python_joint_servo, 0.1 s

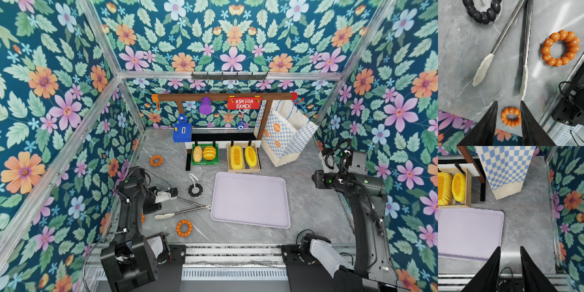R joints -13 55 69 -69 -9 -10, 232 -334 256, 56 1 -83, 0 -100 -1, 33. L joints 19 62 47 -67 13 91, 175 334 106, 14 -15 -98, -95 -30 -9, 35. Camera -127 72 901, 63 -1 -78, 0 -100 1
right.servo_j([-0.234, 0.967, 1.206, -1.206, -0.154, -0.178])
right.gripper.move(0.033)
left.servo_j([0.338, 1.086, 0.812, -1.170, 0.227, 1.594])
left.gripper.move(0.035)

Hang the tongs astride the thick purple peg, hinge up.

right.gripper.move(0.032)
left.servo_j([0.350, 1.067, 0.780, -1.236, 0.222, 1.644])
left.gripper.move(0.034)
